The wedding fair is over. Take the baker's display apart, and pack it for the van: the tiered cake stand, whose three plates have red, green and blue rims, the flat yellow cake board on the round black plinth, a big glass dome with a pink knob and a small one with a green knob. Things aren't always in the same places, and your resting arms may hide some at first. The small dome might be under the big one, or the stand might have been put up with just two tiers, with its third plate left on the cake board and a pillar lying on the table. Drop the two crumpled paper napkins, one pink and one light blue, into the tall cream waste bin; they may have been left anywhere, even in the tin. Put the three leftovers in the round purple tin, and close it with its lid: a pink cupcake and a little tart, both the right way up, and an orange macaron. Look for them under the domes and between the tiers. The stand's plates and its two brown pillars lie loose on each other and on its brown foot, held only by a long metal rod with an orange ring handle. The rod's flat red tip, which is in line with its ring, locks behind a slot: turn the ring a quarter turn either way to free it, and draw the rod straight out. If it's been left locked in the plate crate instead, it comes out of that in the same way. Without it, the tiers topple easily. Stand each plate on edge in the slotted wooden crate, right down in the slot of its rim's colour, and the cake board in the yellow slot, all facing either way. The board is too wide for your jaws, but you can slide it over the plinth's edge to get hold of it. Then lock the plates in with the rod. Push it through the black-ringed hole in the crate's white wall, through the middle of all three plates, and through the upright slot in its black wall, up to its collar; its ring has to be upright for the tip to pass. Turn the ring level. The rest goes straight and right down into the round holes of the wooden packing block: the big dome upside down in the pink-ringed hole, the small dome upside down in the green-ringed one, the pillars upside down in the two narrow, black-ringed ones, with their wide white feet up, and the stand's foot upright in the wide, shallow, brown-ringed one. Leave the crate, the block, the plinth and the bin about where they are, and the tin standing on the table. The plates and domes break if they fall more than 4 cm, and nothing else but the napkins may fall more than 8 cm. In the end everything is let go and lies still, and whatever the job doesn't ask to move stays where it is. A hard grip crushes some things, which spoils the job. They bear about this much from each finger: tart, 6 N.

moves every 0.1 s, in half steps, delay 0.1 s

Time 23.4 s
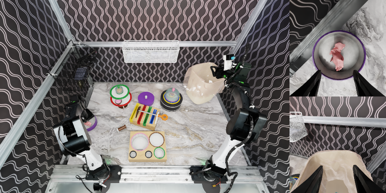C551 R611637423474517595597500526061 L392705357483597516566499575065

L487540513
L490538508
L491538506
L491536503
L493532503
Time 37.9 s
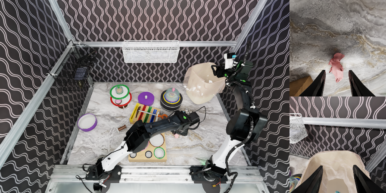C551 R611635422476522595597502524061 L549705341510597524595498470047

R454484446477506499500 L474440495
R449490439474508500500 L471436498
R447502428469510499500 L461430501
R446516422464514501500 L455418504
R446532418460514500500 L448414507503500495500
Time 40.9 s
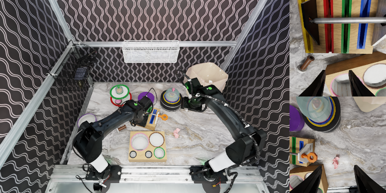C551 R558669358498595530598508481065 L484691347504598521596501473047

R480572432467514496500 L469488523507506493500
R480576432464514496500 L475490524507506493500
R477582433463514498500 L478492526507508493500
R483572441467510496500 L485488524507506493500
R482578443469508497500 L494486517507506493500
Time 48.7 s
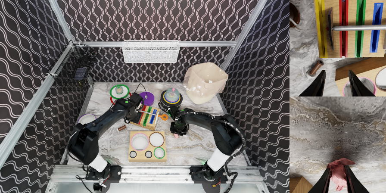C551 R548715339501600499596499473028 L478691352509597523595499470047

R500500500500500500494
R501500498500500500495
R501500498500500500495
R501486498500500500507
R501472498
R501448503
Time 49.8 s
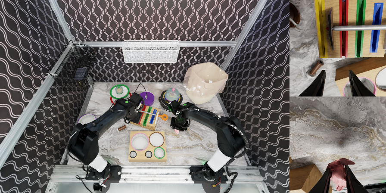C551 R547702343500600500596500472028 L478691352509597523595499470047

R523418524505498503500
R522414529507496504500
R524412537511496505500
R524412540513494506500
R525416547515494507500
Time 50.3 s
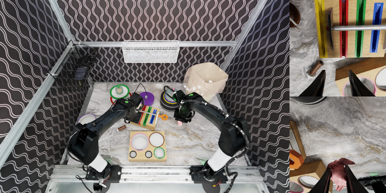C551 R551687351497600506596504472028 L477691352509597523595499470047

R527420551516494505500
R530424557517494506500
R531430563518492505500
R534436569519492503500
R534436572522492502500
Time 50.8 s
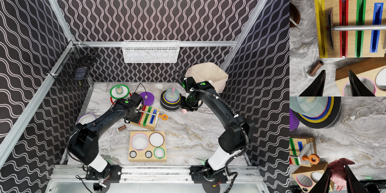C551 R558670364493598520596513474028 L477691352509597523595499470047

R538436577525492502500
R542434579528492501500
R546434584529492500500
R547434585532492499500
R549436586534492496500
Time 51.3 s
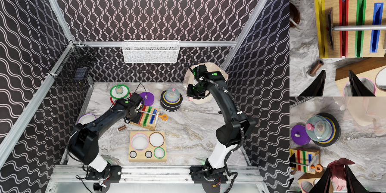C551 R567657380492593537596518478028 L477691352509597523595499470047

R552438586535492494500
R551440583536494492500
R550442582536494492500
R539448573533494493500
R541446574534496491500
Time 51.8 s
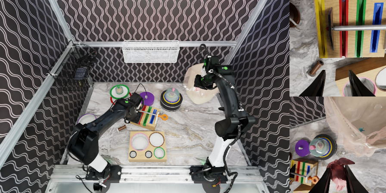C551 R579649393495586551597516481028 L477691352509597523595499470047

R546446577535496489500
R542448572534496491500
R548448574535498489500
R551446576538498486500
R544448571536498488500
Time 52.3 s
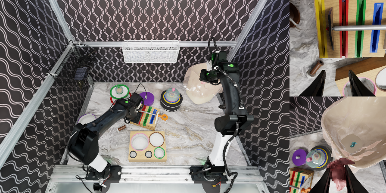C551 R588644402499579562598513484028 L477691352509597523595499470047

R550446573538500486500
R556442576541500484500
R544448564536500488500
R546450565538502486500
R549450567539502484500
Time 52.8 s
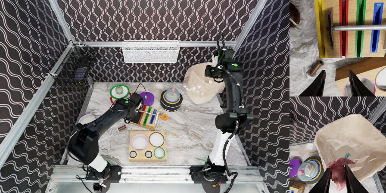C551 R597640411505570571598509485028 L477691352509597523595499470047

R553458572538502482500
R554470571535504482500
R539480558528504487500
R532484554525502487500
R527482551524502489500
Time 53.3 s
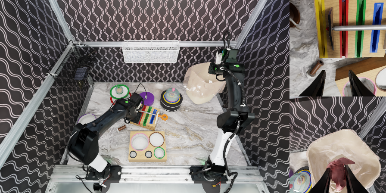C551 R604638418510561579599504485028 L477691352509597523595499470047

R528486549524504489500
R526492545523504491500
R521494542520504494500
R517488537520504494500
R518478535523504494500
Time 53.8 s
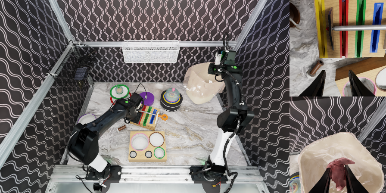C551 R607641423511558581599501485028 L477691352509597523595499470047

R516484534520504494500
R517482530518502495500
R514474526519502496500
R514476523518502495500
R512478522517502496500
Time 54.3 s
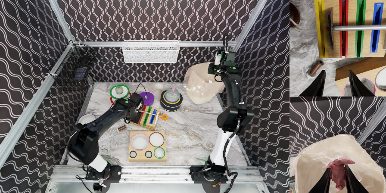C551 R608642425512555582599501485028 L477691352509597523595499470047

R509480520515502495500
R509480520514502497500
R508480517514502497500
R507482514511502498500
R505488510508502498500
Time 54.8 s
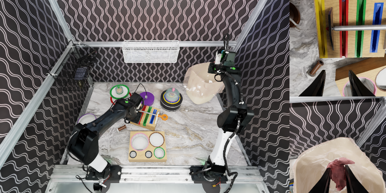C551 R609641427513552585599500485028 L477691352509597523595499470047

R504490505
R501496503
hold
hold
hold
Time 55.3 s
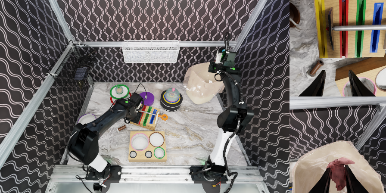C551 R609640428514549586599500484028 L477691352509597523595499470047

R498502499499500502535 L499494509503500499496
R498500499499500502535 L500486519
R498490489499500502519 L501476539508500498494
R496480481 L504466557512500496494
R491468466 L501468560515500495494
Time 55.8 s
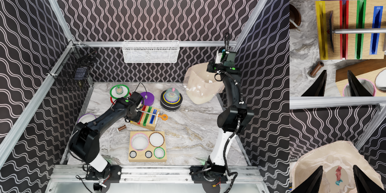C551 R609640427514549586599500484062 L478690356509596525596499471040

R490454453498500499500 L503474559515502495494
R481446445499496497500 L503488547511502498494
R474438440500494496500 L506496542511502498495
R461440435501488491500 L505494532509502497500
R452450434500484488500 L505488525509502497500
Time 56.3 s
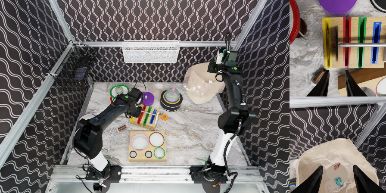C551 R609636422514551585599498485062 L478690362509596528596499470031

R435466432496478483500 L503486521509502497500
R422472433498472482500 L504486519508502495500
R415476433499468480500 L502486518507500497500
R413478432501464477500 L504488517507500497500
R435470449505472482500 L503488514507500497500
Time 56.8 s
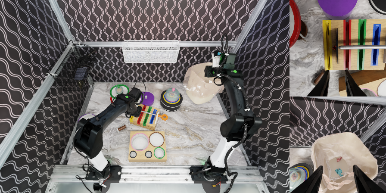C551 R597638411507555583599488500062 L478689363510595529595499470031

R436472452509470482500 L502490511
R432476451509468482500 L502494508
R433482452508470484500 L501494506
R425478450511466483495
R425480447512464482495
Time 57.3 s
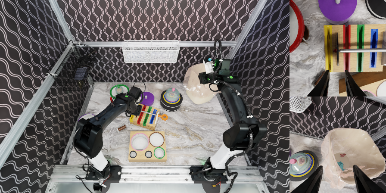C551 R587640403499556583596477516060 L479688365511594532595499470031

R437480450510470485500
R433482449513468484500
R432488447513466484500
R438494448510470485500
R435494446513468484500
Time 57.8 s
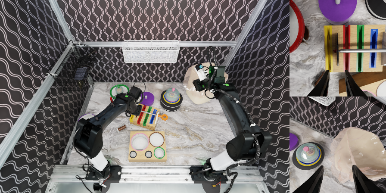C551 R576645393491557582589467533058 L479688365511594532595499470031

R433496445513466484500
R441498448511468486500
R439498447514468485500
R439504444514466485500
R444504447513470487500
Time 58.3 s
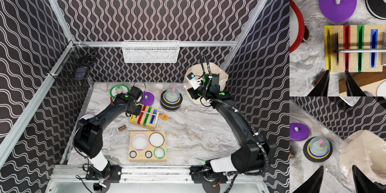C551 R567651384482556581578458547058 L479688365511594532595499470031

R444504447513468487495
R445508445514468485495
R448510448513470487500
R448514445513470487500
R449516446516470486500
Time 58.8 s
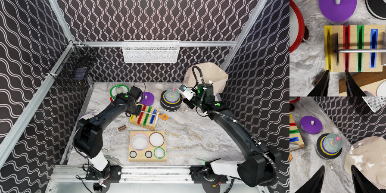C551 R558658374473556578564450558054 L479688365511594532595499470031

R457514453515472488500
R458518451515472488500
R457520453515472488500
R461516458513476491500
R461520458514476490500
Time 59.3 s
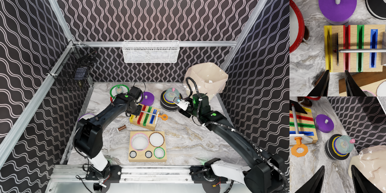C551 R550667364464557574547443567054 L479688365511594532595499470031

R461524458515476491500
R467518462514480493500
R468522465514480493500
R466524468517480492500
R461538465517478492500
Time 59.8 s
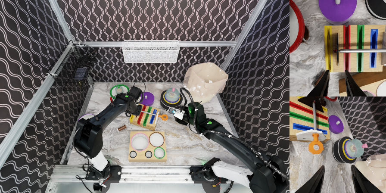C551 R544676357458556572534437569054 L479688365511594532595499470031

R462542466516480494500
R473516483514486497500
R475506491514490500500
R474504495513492501500
R473520490511492502500
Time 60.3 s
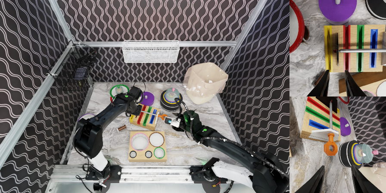C551 R540684353454554571525432568054 L479688365511594532595499470031

R481516493507494500500
R482510498506496502500
R482502502508496503500
R481508500506496502500
R485512497
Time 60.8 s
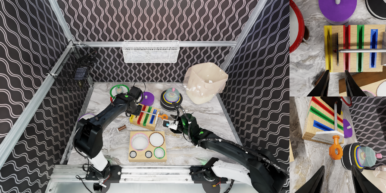C551 R537689352453553571523430568054 L479688365511594532595499470031

R486510496
R485508497
R485510497
R488506497502496501500
R491500496
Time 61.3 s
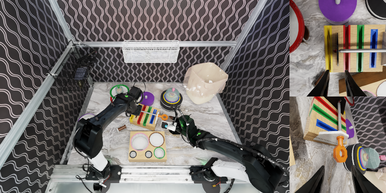C551 R536692352453553571522430567054 L479688365511594532595499470031

R491496496
R492496495
R492498495
R494498494
R496500495
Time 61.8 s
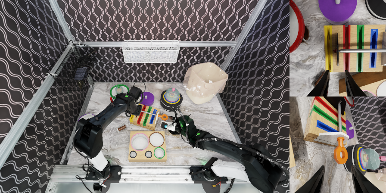C551 R535692352452552571522429567054 L478688365511594532595499470031

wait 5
R493502510 L501512503
R487506520 L503524507
R478512531 L507546514
R471510541 L509566523
R472494544507500504500 L508568522
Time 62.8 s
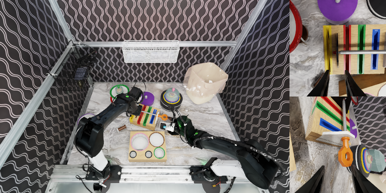C551 R534698353454556569520431570054 L479693366510595530595499470031

R472480544509500508500 L508558522
R482492531507500507500 L507530519505500496500
R487496527506500506500 L505512515507500497500
R490500522506500506500 L502506508
R494506517 L500508504
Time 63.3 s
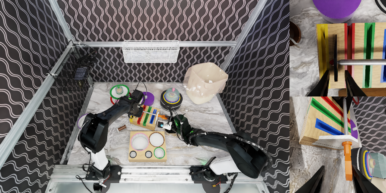C551 R530699357452553570521429568054 L480699369511595531595499470031

R498502518 L499508502
R502498518 L499508502
R506492520 L497508501
R508488522 L499504502
R507484526 L499502502501500498478
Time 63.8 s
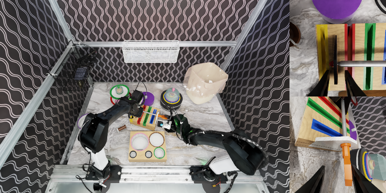C551 R531699359451551571522429567054 L480700369511594531595499470031

R506478528 L499500502500500500478
R504474531 L498500499500500500481
R503474528 L500498500500500500492
R504476527
R505478525
